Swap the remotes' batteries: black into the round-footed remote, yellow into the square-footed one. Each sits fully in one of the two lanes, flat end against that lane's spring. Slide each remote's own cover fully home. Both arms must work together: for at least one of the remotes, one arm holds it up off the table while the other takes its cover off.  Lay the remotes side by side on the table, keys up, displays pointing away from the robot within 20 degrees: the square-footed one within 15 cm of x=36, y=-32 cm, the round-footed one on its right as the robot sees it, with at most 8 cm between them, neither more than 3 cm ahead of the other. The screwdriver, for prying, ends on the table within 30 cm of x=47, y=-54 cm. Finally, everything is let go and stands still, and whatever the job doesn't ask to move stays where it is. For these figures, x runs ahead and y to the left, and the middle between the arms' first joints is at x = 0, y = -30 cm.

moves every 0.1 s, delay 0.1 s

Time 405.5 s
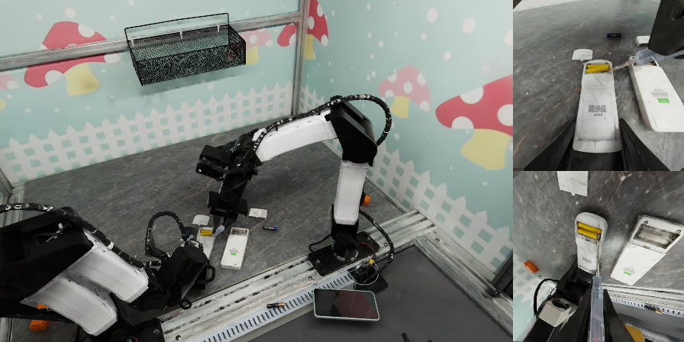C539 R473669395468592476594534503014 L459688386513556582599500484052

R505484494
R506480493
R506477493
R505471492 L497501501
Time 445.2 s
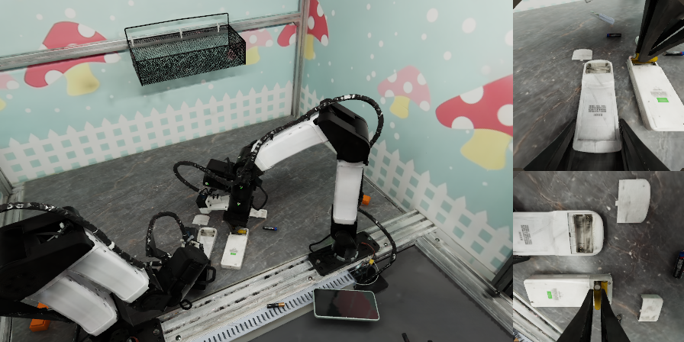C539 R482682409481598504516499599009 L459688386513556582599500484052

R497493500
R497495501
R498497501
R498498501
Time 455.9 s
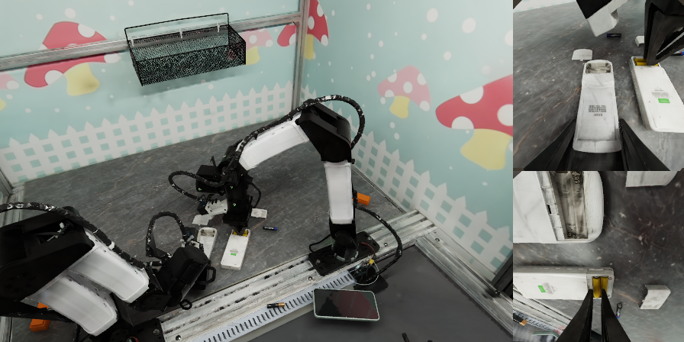C539 R486685408503600500517500598009 L459688386513556582599500484052

R549484520500498501511
R548491518500497500507
R532500511500496500505
R517506506500496501500
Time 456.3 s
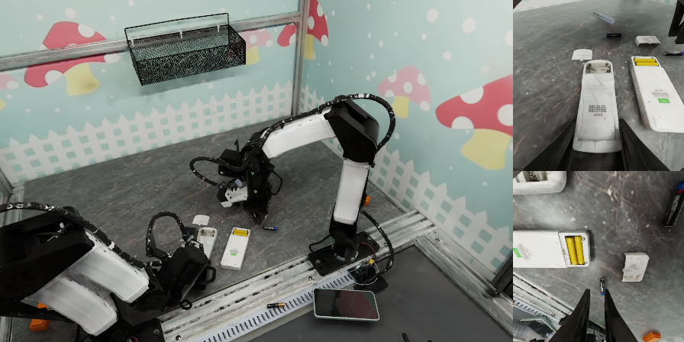C539 R501679415502600500519500598018 L459688386513556582599500484052

R505511502501497501500
R500513503501498502500
R497511504501500503500
R496509504501500503500
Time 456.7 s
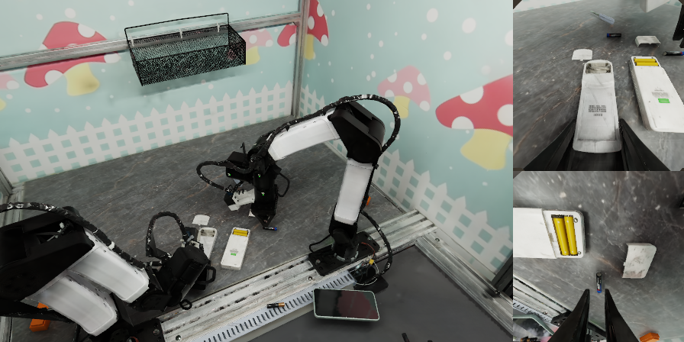C539 R505682415503600499515500599019 L459688386513556582599500484052

R496508503
R497507503
R498506503
R498505503
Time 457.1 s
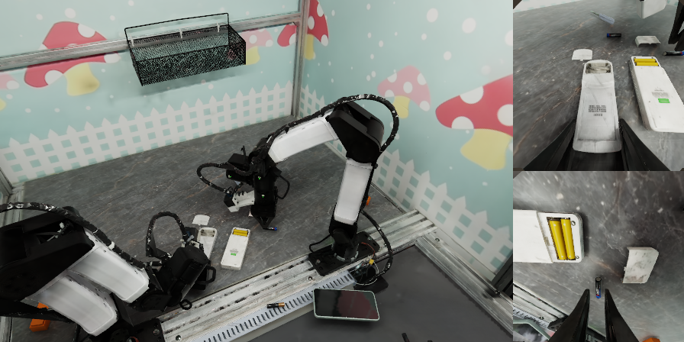C539 R504684415502600500515500599019 L459688386513556582599500484052

R499504502
R499503502
R499503502
R499502502
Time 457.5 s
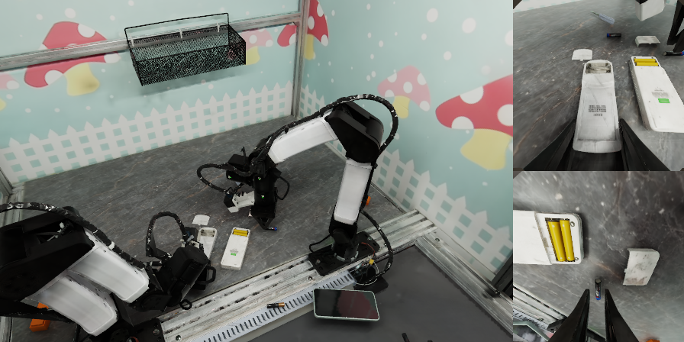C539 R504684415502600500514500599019 L459688386513556582599500484052

R499502502
hold
hold
hold
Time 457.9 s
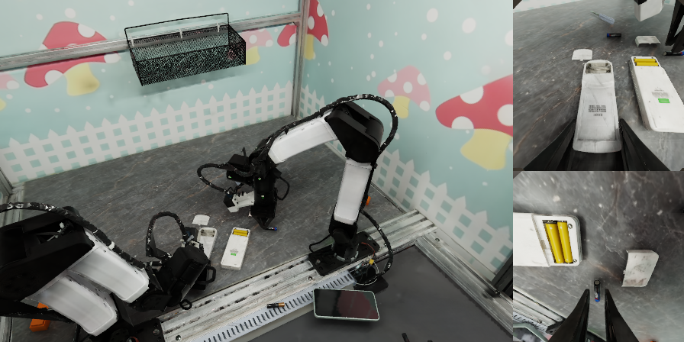C539 R504685416501600500515500599019 L459688386513556582599500484052

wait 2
R502501499
R504502498500499500500
R503502498
hold
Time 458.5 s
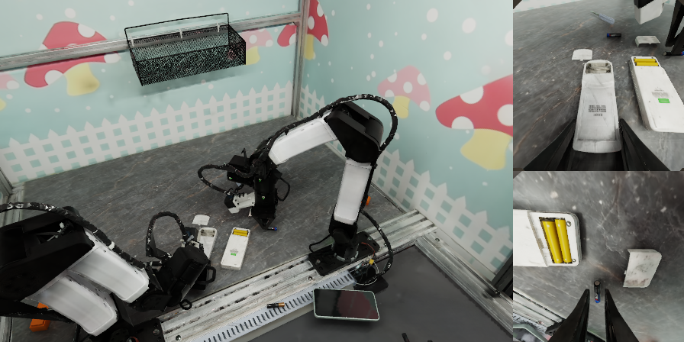C539 R505686415502600500515500599019 L459688386513556582599500484052

R498501500
R499503500
R500505499
R499506499
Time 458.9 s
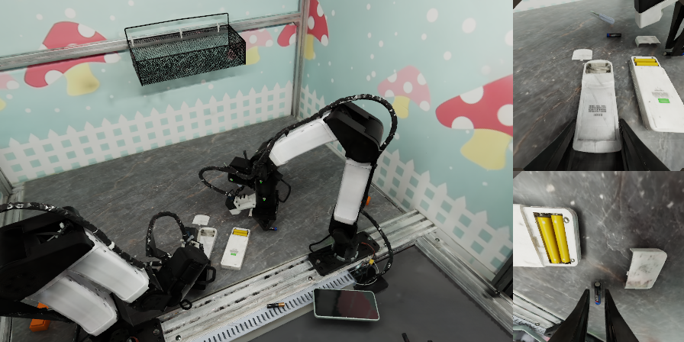C539 R505687415502600500515500599019 L459688386513556582599500484052

R498505500
R498504500
R498503500
R498502500
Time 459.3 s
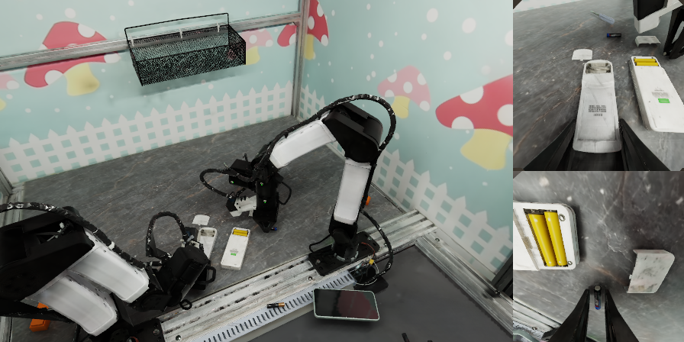C539 R505689415501600500515500599019 L459688386513556582599500484052

R498501500
hold
hold
hold
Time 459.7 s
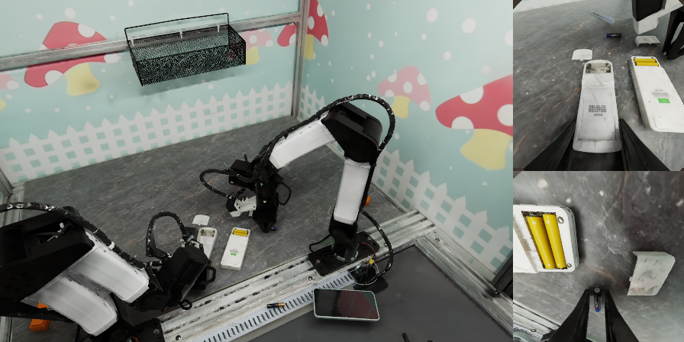C539 R505689415501600500515500599019 L459688386513556582599500484052

R500500499500499500495
R500500499500499500495
R500500499500499500491
R500500499500499500493
R500500499500499500495
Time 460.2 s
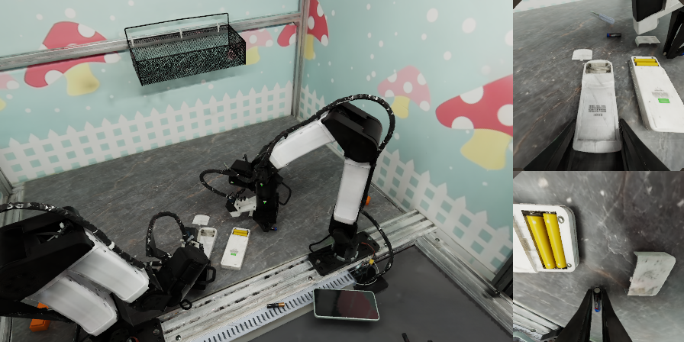C539 R505689415501600500514500599010 L459688386513556582599500484052

R500500500500500500495
R500500500500500500495
R500500500500500500495
R500500500500500500505
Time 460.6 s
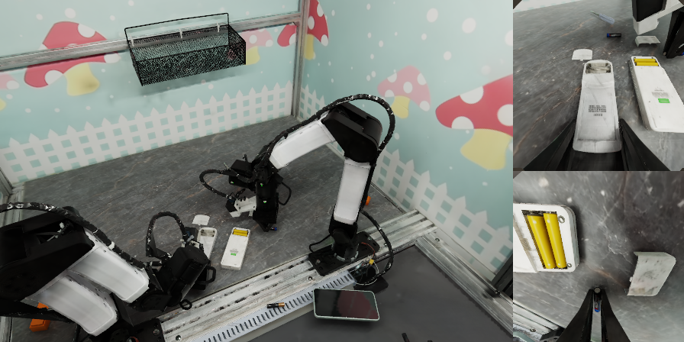C539 R505689415501600500514500599009 L459688386513556582599500484052

hold
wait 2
R499490500
R499481501
R498472501
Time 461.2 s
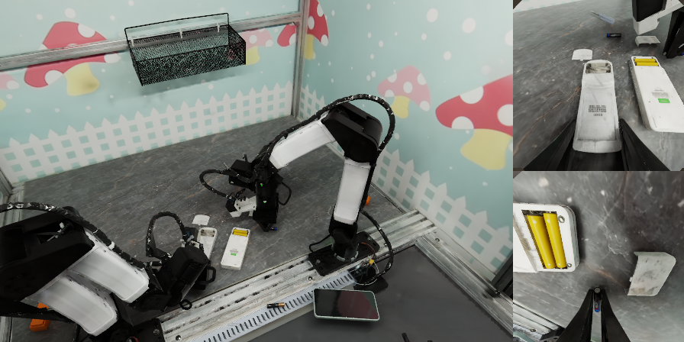C539 R505689415501600500514500599009 L459688386513556582599500484052

R495464502
R487466500501500503500
R482472498501500504500
R473480495501501505500
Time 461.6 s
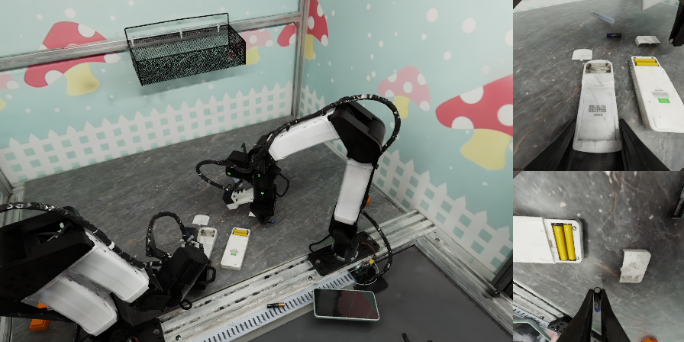C539 R503682416500600500514500599009 L459688386513556582599500484052

R464485493501501506500
R457489493501503507500
R454491494500504509500
R452491495501504510500
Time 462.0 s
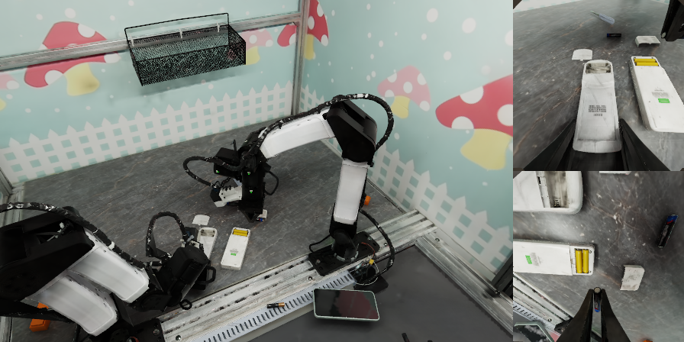C539 R494678414496600502511499599009 L459688386513556582599500484052

R449490495501504512500
R447489494501504512500
R446489494501504513500
R445488495501504513500
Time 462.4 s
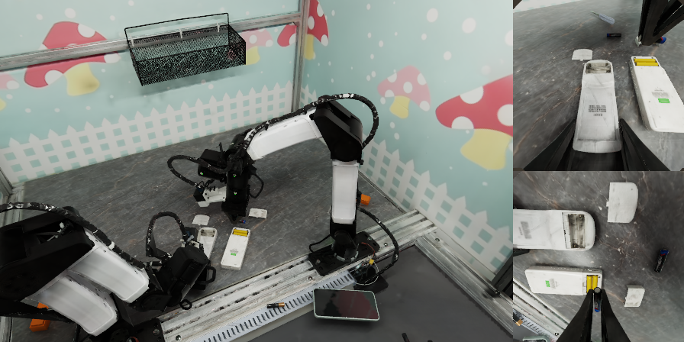C539 R480677412489599503512498599009 L459688386513556582599500484052

R445488495501504513500
R449490496500504512500
R453491496501503512500
R465497497500503510500
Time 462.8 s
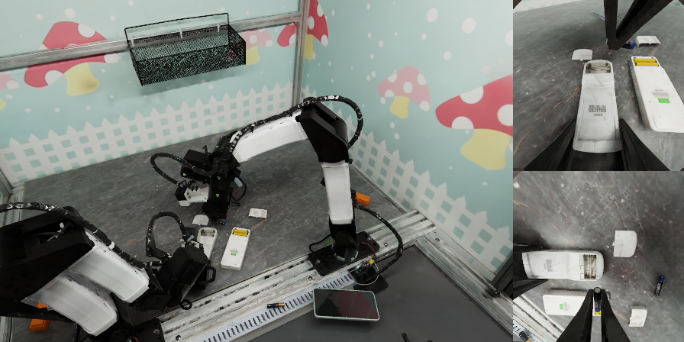C539 R467676411480598504513498599009 L459688386513556582599500484052

R474501498500503508500
R481503499500503506500
R485504500500503505500
R488504499500502505500
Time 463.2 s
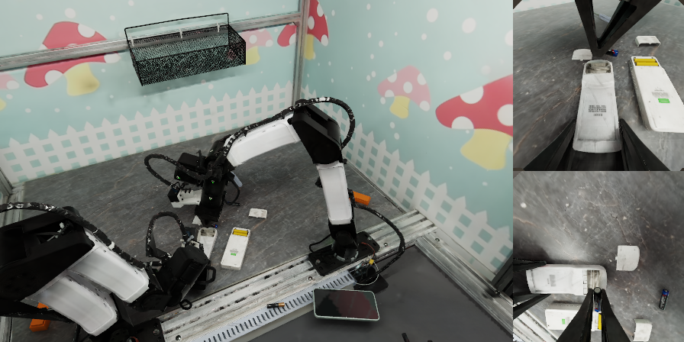C539 R462678410477597505514499599009 L459688386513556582599500484052

R490503499500502504500
R492503498500502504500
R492502498500502504500
R492501499500502503500
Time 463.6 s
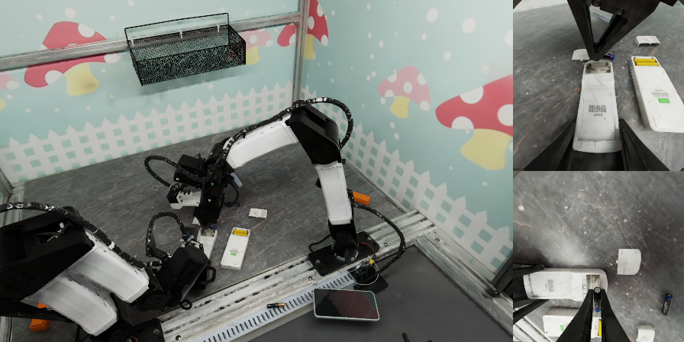C539 R461680410475597505515499599009 L459688386513556582599500484052

R492500499500502503500
R492498499500502503500
R492498499500502503500
R492497499500501503500
R492497499500501503500
R493497500500501503500
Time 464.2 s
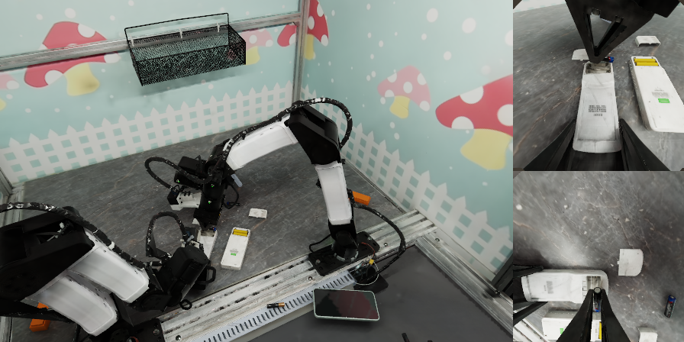C539 R461681410475597505515499599009 L459688386513556582599500484052

R494497500
R495498500
R497498500
R498498500
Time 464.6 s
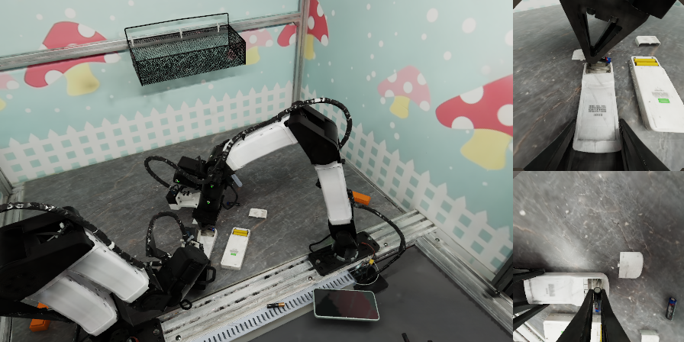C539 R459680410473596505516499599009 L459688386513556582599500484052

R498498501
R499498501
R499498501
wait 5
R499502500
R499504500
R498506500
R498507500
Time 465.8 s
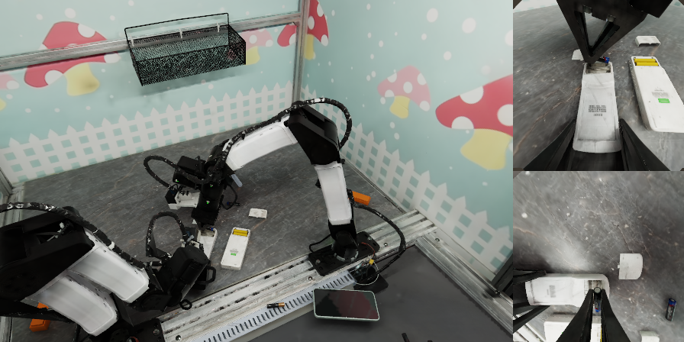C539 R459680410473596505516499599009 L459688386513556582599500484052

R499507500
R500505500
R501507500
R502509500
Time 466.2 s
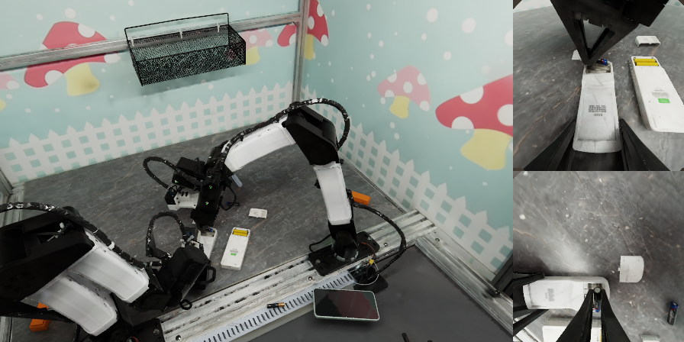C539 R458681410472596505516499599009 L459688386513556582599500484052

R503512500
R505514499
R507514499
R507512499
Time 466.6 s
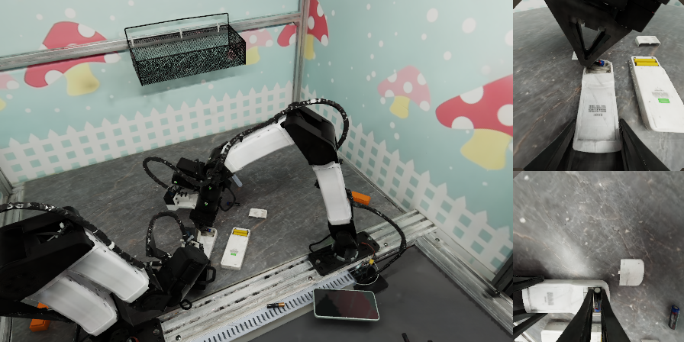C539 R457682410471596505516499599009 L459688386513556582599500484052

R506510499
R506509499
R507509499
R507509499
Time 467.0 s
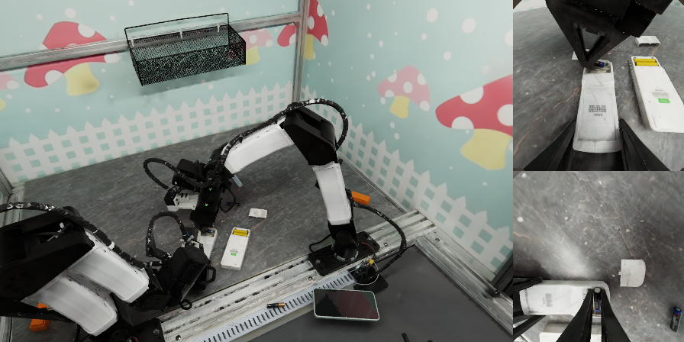C539 R457683410471595506516499599009 L459688386513556582599500484052

R508507499
R506504499
R506502499
R508502499
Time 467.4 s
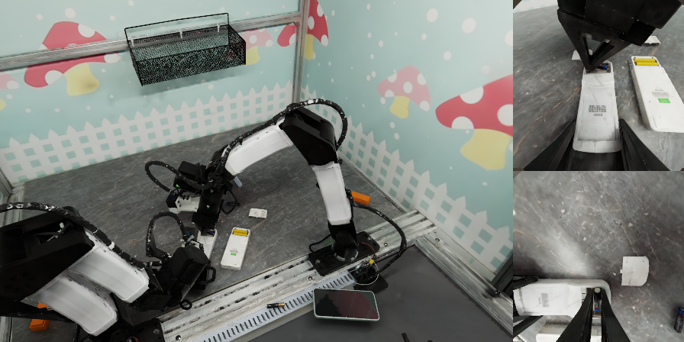C539 R458684410472596505516499599009 L459688386513556582599501484052

R510501498
R511501498
R511502498
R512502498499501497500
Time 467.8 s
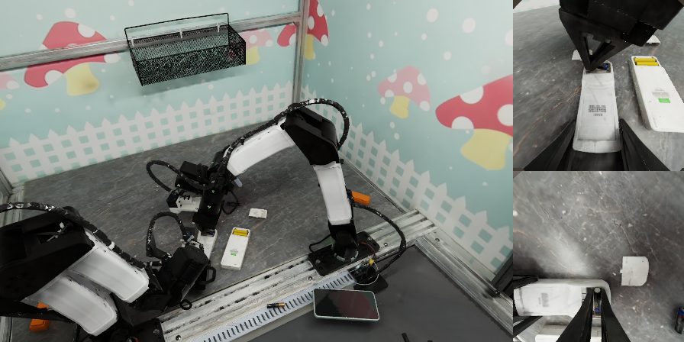C539 R459684410470595506516499599009 L459688386513556582599501484052

R512502498499501496500
R512502498499500495500
R511503498499500492500
R511504498498500489500
R509504499498500489500
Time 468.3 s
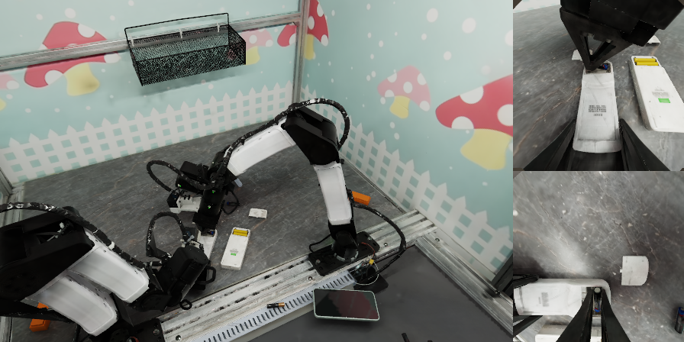C539 R459684410470595506516499599009 L459688386513556582599501484052

R506504499498500490500
R506504499499500492500
R506503499499500493500
R506503499499500494500
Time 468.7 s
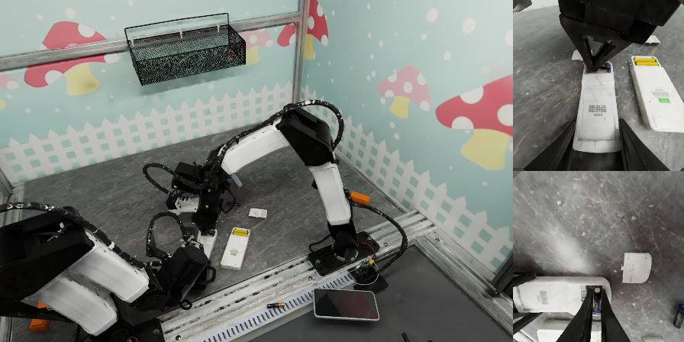C539 R460685410478597504516499599009 L459688386513556582599501484052

R505503499499500495500
R504502500499500496500
R504502500499500496500
R505502499499500497500
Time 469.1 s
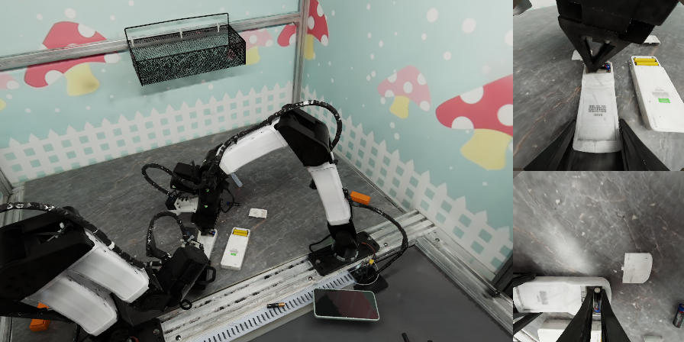C539 R460685410480598504516499599009 L459688386513556582599501484052

R504502499
R504502499
R504502499
R504502499
R504501499
R504501500
R504501499
R503501499
R503502499500500498514
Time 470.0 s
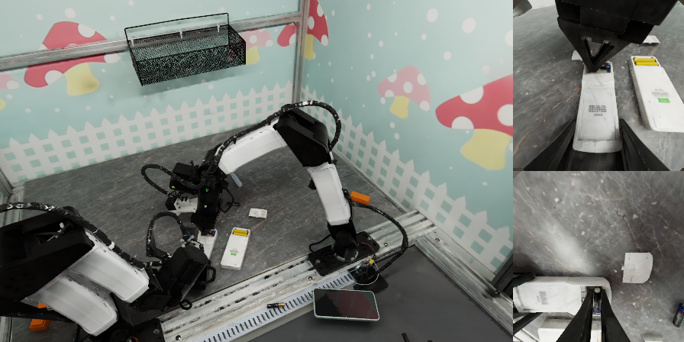C539 R460685410481598504516499599009 L459688386513556582599501484052

R503501500500500499509
R501501500500500500505
hold
hold
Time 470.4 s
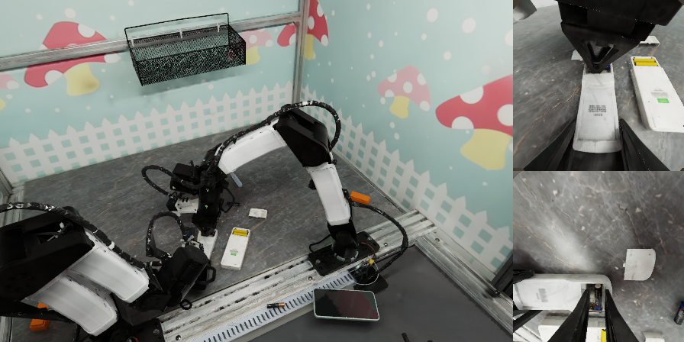C539 R461685409483599503516500599018 L460688386513556582599500484052

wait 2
R497493501
R496485501
R494481501500500496500
R492477501499500492500
R487481503499501489500
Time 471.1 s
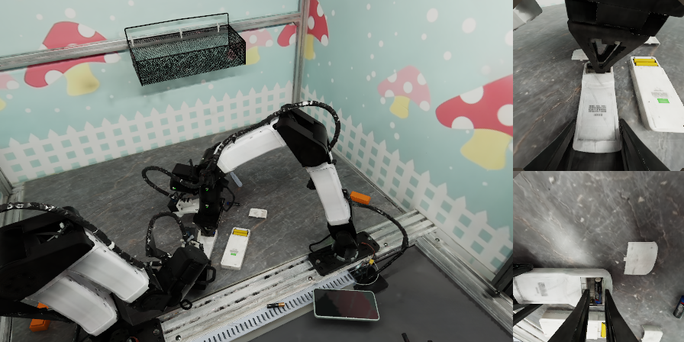C539 R462684409489599502516500599018 L460688386513556582599500484052

R490490503498501486500
R498497502499501489500
R503500501499500493500
R503496500
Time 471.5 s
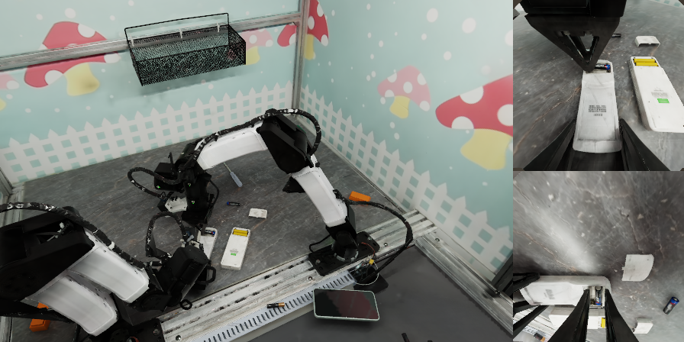C539 R459684410501600500516500599018 L460688386513556582599500484052

R497494501
R493495501501500503500
R493495502501500503500
R493495502501500503500
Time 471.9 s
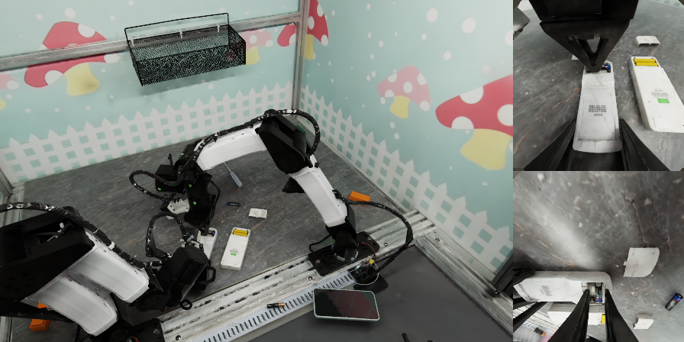C539 R461684409504600499516500599018 L459688386513556582599500484052

R493495502501500503500
R492495502501500503500
R492495502501500503500
R493495502501500503500
R493495502501500503500
R493496502501500503500
R494496502501500503500
R496498501
R497499501
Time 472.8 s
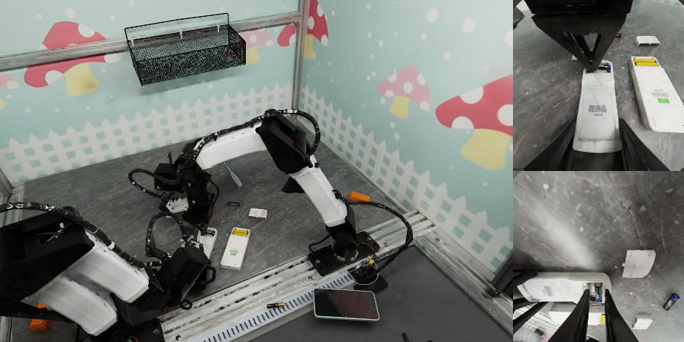C539 R460683410503600500516500599018 L459688386513556582599500484052

R498498500
hold
hold
hold
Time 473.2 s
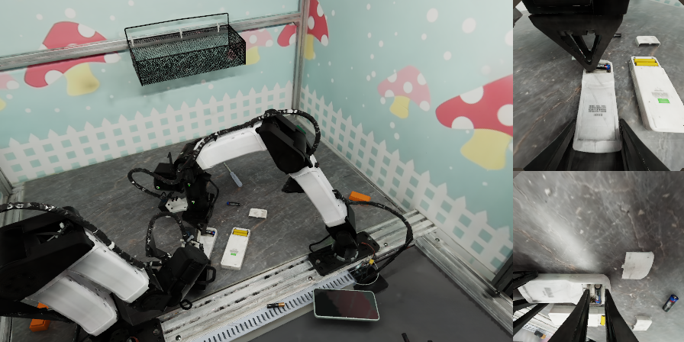C539 R459683410502600500516500599018 L459688386513556582599500484052

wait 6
R501497500500500500495
R502495501500500500495
R502496501500500500492
R502496500500500500493
R502497500500500500495
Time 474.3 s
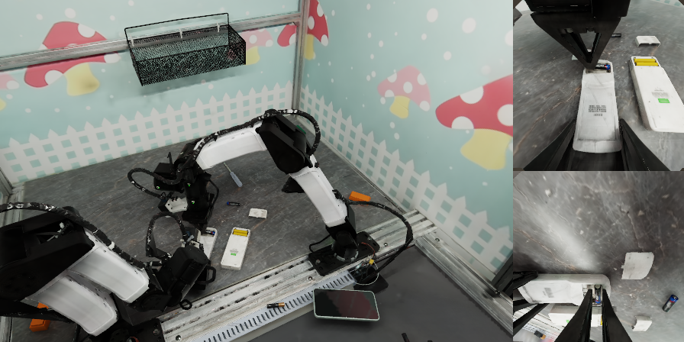C539 R459683410501600500516500599009 L459688386513556582599500484052

R502498500500500500495
R502500500
R503502499
R503505499
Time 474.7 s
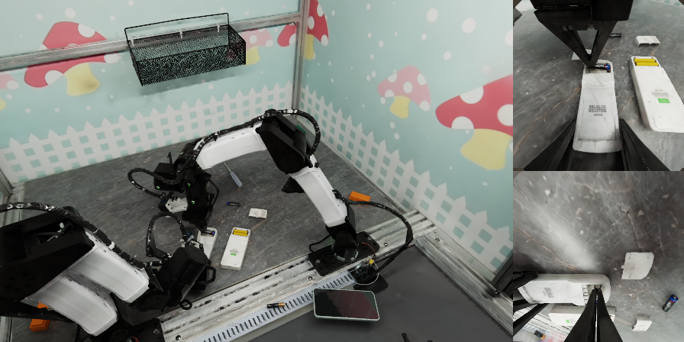C539 R459683410501600500516500599000 L459688386513556582599500484052

R503506499
R503506500
R503506500
R504507500
